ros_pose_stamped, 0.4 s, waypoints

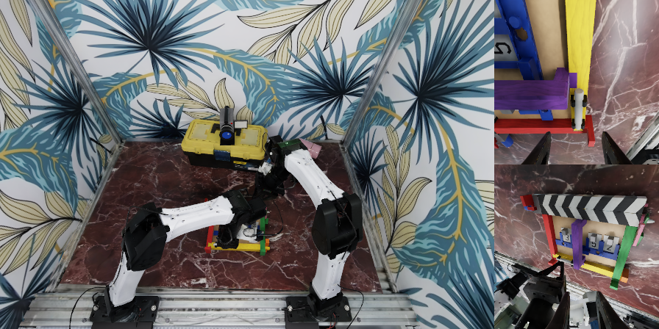R 311 -112 176, -15 45 -88, -4 -89 -45, 23. L 203 -1 73, 1 21 -98, -100 4 0, 48. Camera -109 -63 898, 62 -1 -79, 0 -100 2
right_pose: {position: {x: 0.3115, y: -0.1124, z: 0.1756}, orientation: {x: -0.969, y: 0.002, z: 0.080, w: 0.233}}
right_gripper: {position: 0.0228}
left_pose: {position: {x: 0.2028, y: -0.0011, z: 0.0732}, orientation: {x: -0.691, y: 0.716, z: 0.071, w: 0.077}}
left_gripper: {position: 0.0482}

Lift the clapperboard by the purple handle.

right_pose: {position: {x: 0.3112, y: -0.1125, z: 0.1754}, orientation: {x: -0.969, y: 0.003, z: 0.081, w: 0.233}}
right_gripper: {position: 0.0232}
left_pose: {position: {x: 0.2019, y: -0.0017, z: 0.0801}, orientation: {x: -0.692, y: 0.715, z: 0.067, w: 0.074}}
left_gripper: {position: 0.0484}
